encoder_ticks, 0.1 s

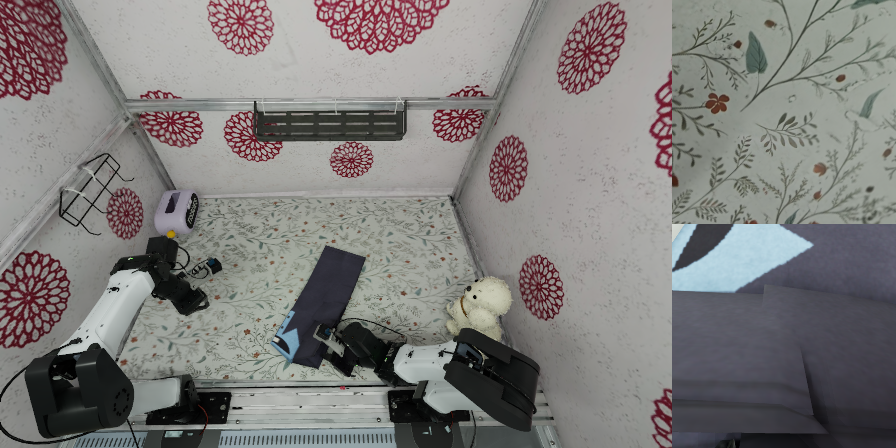R joints 57 75 10 23 -7 -4, 140 -48 14, 31 68 -66, 91 -42 -1, 41. L joints 8 76 58 -65 11 51, 240 305 119, 18 -18 -97, -70 -72 1, 41. Camera -130 -67 875, 65 -1 -76, -1 -100 0
2701,2906,2167,2314,1969,2007,41,2138,2913,2712,1310,2179,2634,41

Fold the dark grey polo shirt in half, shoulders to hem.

2707,2982,2189,2461,1999,2036,42,2138,2913,2712,1310,2179,2634,42
